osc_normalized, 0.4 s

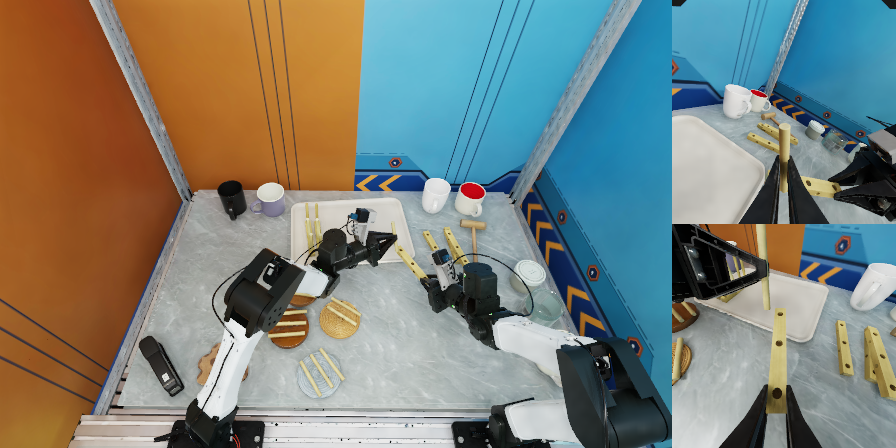R 347 -187 89, 74 42 -52, 49 -87 0, 18. L 447 -99 143, 43 -90 3, -83 -38 41, 8. Camera -129 51 874, 65 0 -76, 0 -100 0

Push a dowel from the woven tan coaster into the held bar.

[0.000, 0.000, 0.000, 0.000, 0.000, 0.000, 1.00, 0.020, -0.072, -0.045, 0.000, 0.000, 0.000, 1.00]
